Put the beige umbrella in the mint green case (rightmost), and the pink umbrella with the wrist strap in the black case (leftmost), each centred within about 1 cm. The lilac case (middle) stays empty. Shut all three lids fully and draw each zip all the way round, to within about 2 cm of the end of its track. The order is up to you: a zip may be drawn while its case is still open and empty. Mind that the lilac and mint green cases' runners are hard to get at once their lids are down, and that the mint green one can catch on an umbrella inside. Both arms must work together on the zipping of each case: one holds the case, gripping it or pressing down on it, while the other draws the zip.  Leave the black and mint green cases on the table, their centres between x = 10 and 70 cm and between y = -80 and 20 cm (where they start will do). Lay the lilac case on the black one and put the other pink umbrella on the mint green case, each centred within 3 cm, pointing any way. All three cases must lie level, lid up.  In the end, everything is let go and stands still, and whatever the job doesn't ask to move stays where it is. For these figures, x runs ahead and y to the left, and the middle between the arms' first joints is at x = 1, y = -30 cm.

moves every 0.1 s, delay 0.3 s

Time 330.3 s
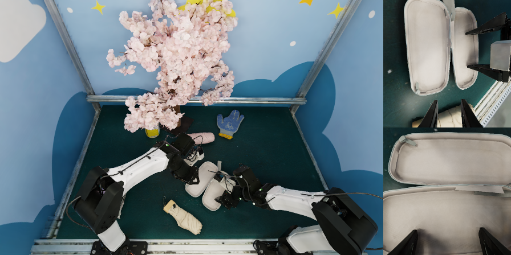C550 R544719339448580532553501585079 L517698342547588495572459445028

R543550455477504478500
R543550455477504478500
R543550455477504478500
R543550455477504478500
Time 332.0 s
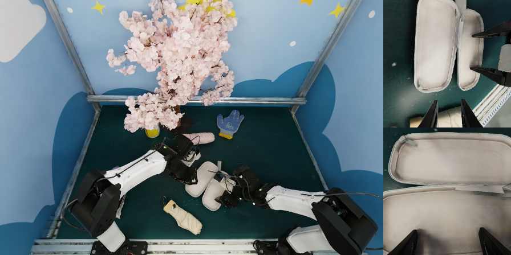C550 R544719339448579532553501585079 L514699342546589500580459456028

R543550455477504478500 L497507502494471504500
R543550455477504478500 L497507502494471504500
R543550455477504478500 L496507502495470504500
R543550455477504478500 L495508502495470504500
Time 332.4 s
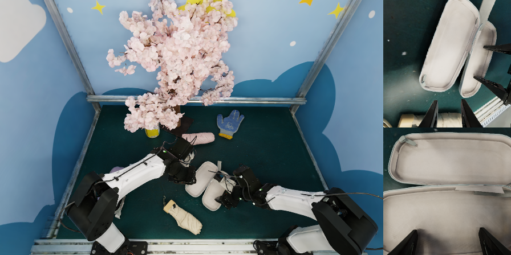C550 R544719339448579532553501585079 L513701343542591506590460480028

R543550455477504478500 L494508502495470504500
R543550455477504478500 L493510502495470504500
R543550455477504478500 L492511502495470504500
R543550455477504478500 L492513501494471504500
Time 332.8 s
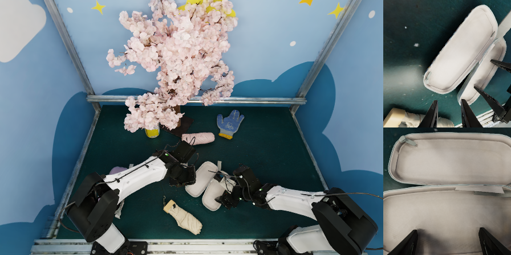C550 R544719339448579532553501585079 L512703343536592512593463507028

R543550455477504478500 L492514501494471504500
R543550455477504478500 L492515501494471505500
R543550455477504478500 L492517499493471506500
R543550455477504478500 L492519498492470507500
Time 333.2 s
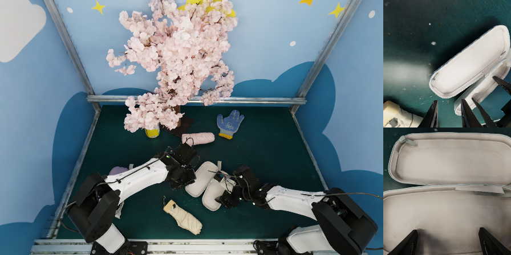C550 R544719339448579532553501585079 L510705344531594516588466534028

R543550455477504478500 L492518498492470507500
R543550455477504478500 L493515498492470507500
R543550455477504478500 L494511499493470507500
R543550455477504478500 L496511499495477506500
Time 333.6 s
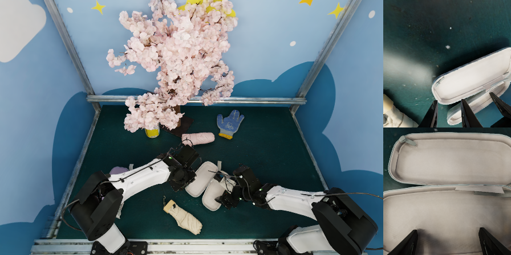C550 R544719339448579532553501585079 L508708345524595518576470557028

R543550455477504478500 L496513498496484506500
R543550455477504478500 L495515497497489506500
R543550455477504478500 L496514497497493506500
R543550455477504478500 L496511497498495505500
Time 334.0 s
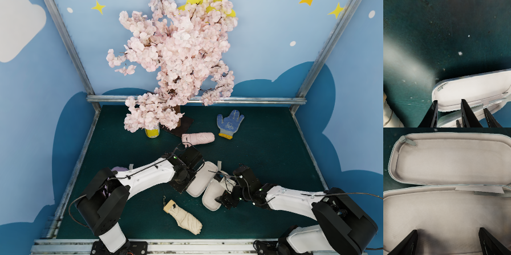C550 R544719339448579532553501585079 L508710345518597519560474576028

R543550455477504478500 L497509496498497505500
R543550455477504478500 L497508496498498505500
R543550455477504478500 L497508496498499505500
R543550455477504478500 L497508496498499505500
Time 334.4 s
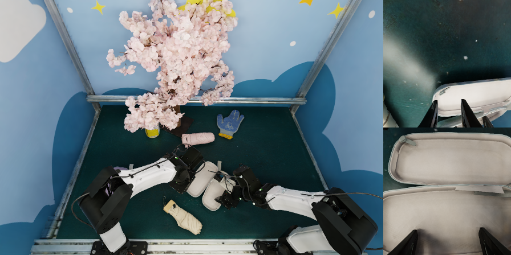C550 R544719339448579532553501585079 L507711345516597518555476580028

R543550455477504478500 L497507497499499504500
R543550455477504478500 L498503498499499503500
R543550455477504478500
R543550455477504478500
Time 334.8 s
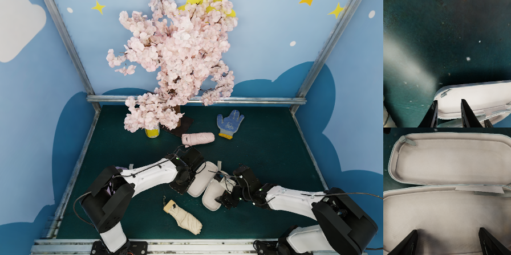C550 R544719339448579532553501585079 L507713345513598518555478581028

R543550455477504478500
R543550455477504478500
R543550455477504478500
R543550455477504478500
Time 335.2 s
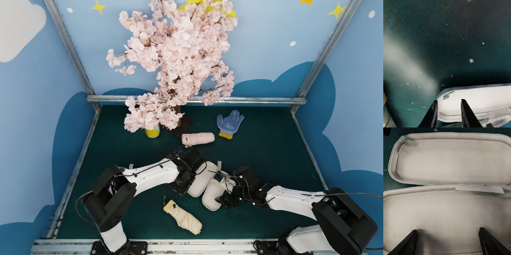C550 R544719339448579532553501585079 L507714345511598517554479581028

R543550455477504478500 L501503501
R543550455477504478500 L501506500
R543550455477504478500 L501509500
R543550455477504478500 L501508501
R543550455477504478500 L500507500
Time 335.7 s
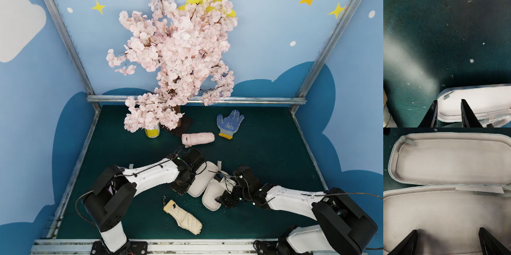C550 R544719339448579532553501585079 L507714345511598517555480581028

R543550455477504478500 L499507499
R543550455477504478500 L499506500
R543550455477504478500 L500506501
R543550455477504478500 L500506500
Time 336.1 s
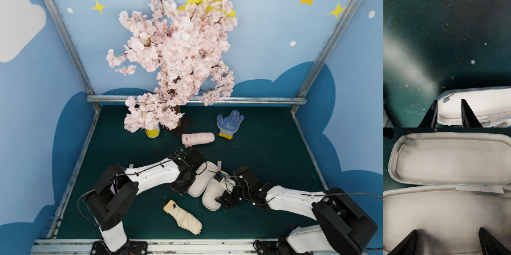C550 R544719339448579532553501585079 L507715345511598517555480581028

R543550455477504478500 L500505500
R543550455477504478500 L500502501
R543550455477504478500 L500502501
R543550455477504478500 L500502501
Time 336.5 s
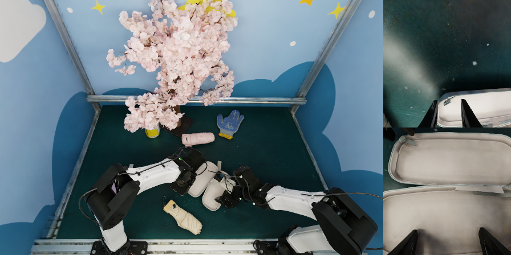C550 R544719339448579532553501585079 L507716345510598516555481582028

R543550455477504478500 L500502500
R543550455477504478500 L499502499
R543550455477504478500 L498502499
R543550455477504478500 L498502498
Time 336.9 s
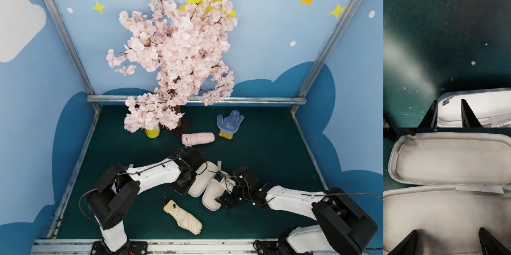C550 R544719339448579532553501585079 L507716345511598517555480581028

R543550455477504478500
R543550455477504478500
R543550455477504478500
R543550455477504478500
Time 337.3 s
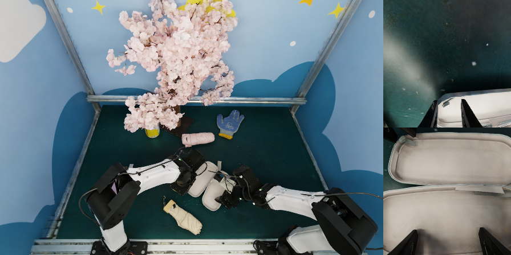C550 R544719339448579532553501585079 L507716345511598517555480581028

R543550455477504478500 L503499506500502500500
R543550455477504478500 L506498512
R543550455477504478500 L508498516500503500500
R543550455477504478500 L509496520501503499500
R543550455477504478500 L511495522502503498500
R543550455477504478500 L514494525503503497500
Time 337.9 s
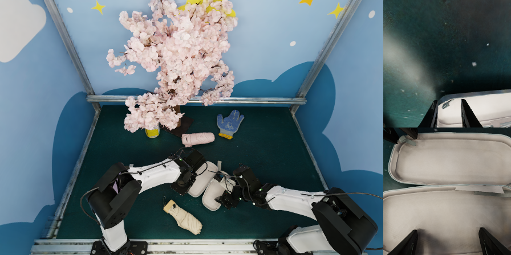C550 R544719339448579532553501585079 L507717345509598515557483581028

R543550455477504478500 L514494524505502496500
R543550455477504478500 L516494526506502495500
R543550455477504478500 L518494527506501494500
R543550455477504478500 L520494528506501494500
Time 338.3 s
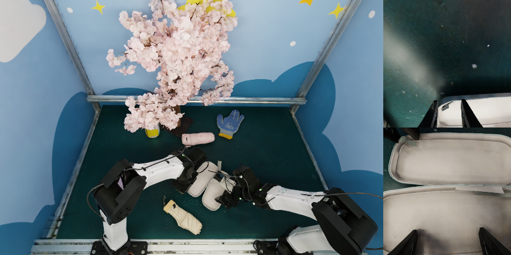C550 R544719339448579532553501585079 L507717346506599511559487579028

R543550455477504478500 L521493530507501493500
R543550455477504478500 L523493531508501492500
R543550455477504478500 L524493533508500491500
R543550454477504478500 L524493532509500491500
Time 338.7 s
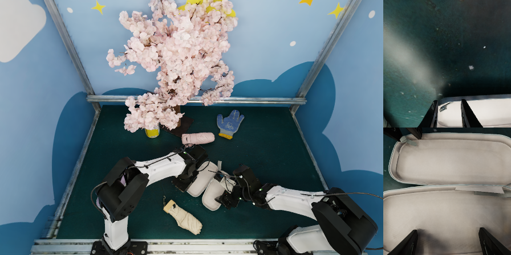C550 R544719339448579532554501584079 L507717347504600509561490578028

R543550454477504478500 L524494531509499490500
R543550454477503478500 L524494529510499490500
R544550454477504478500 L524494528510499490500
R543550454477504478500 L524494528509500490500
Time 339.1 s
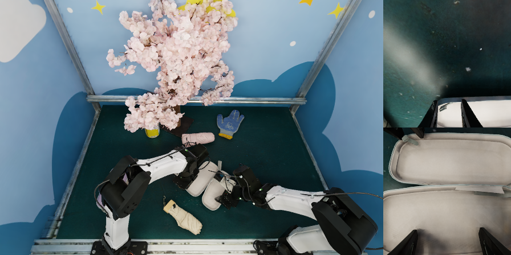C550 R544719339448579532554501584079 L507717348503600507562492578028

R543550454477503478500 L524494528510499490500
R543550454477504478500 L524494528510499490500
R543550454477504478500 L524494528510499490500
R543550454477503478500 L524494528510499490500
R544550455477504478500 L524494528510499490500
R544550455477504478500 L518496521510499490500
R543550454477503478500 L512499515510499490500
R543550454477503478500 L505498507505500495500
R543550454477503478500 L500497500500500500500
R543550454477503478500 L499497499497500503500
R543550454477503478500 L499492499498500502500
R543550454477503478500 L499488498
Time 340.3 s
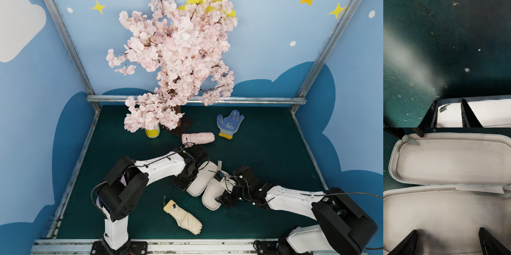C550 R544719339448579532554501584079 L507717348505599510562489578028

R543550454477503478500 L500489494498497500500
R543550454477503478500 L502489492498494498500
R543550454477503478500 L504489492499493497500
R543550454477503478500 L504492494500494497500
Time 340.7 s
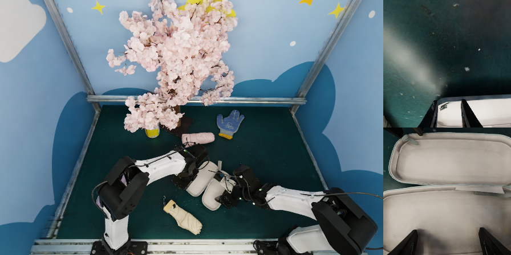C550 R544719339448579532554501584079 L507716348504600509562491578028

R543550454477503478500 L503495495500496498500
R543550454477503478500 L501499496500497498500
R543550454477503478500 L501500498
R543550454477503478500 L502500499
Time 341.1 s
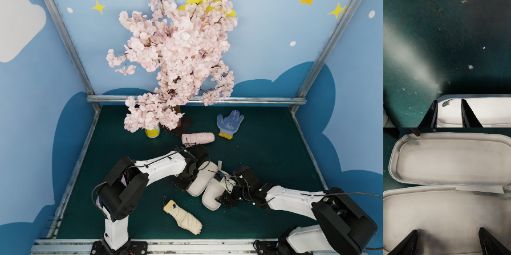C550 R544719339448579532554501584079 L507716347503600508558491581028

R543550454477503478500 L503498500
R543550454477503478500 L503498500
R543550454477503478500 L503497500
R543550454477503478500 L503497500
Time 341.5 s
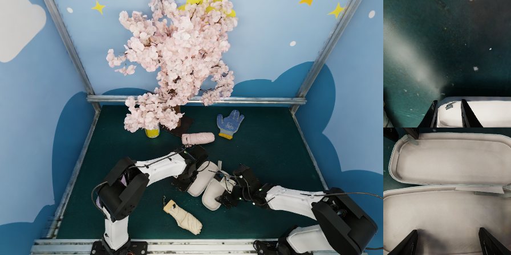C550 R544719339448579532554501584079 L507717346503600508557492582028

R543550454477503478500 L503497500
R543550454477503478500 L503497500
R543550454477503478500 L503498500
R543550454477503478500 L503498500
R543550454477503478500 L502498500
R543550454477503478500 L501498499
R543550454477503478500 L501498499
R543550454477503478500 L501498499
